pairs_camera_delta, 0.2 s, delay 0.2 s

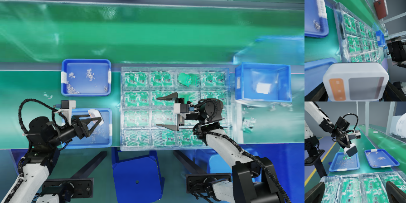R 27 38 650, -100 -3 -3, 2 -99 17, 94. L -228 66 688, 76 -43 49, 58 9 -81, 77. Camera 816, 7 -10 -99

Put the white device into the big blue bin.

R: position x=-10 y=-3 z=-8 rotation rx=+3.0 ry=-1.5 rz=-1.4 | L: position x=+71 y=-19 z=-35 rotation rx=-4.3 ry=+18.8 rz=+7.8 grip=-40
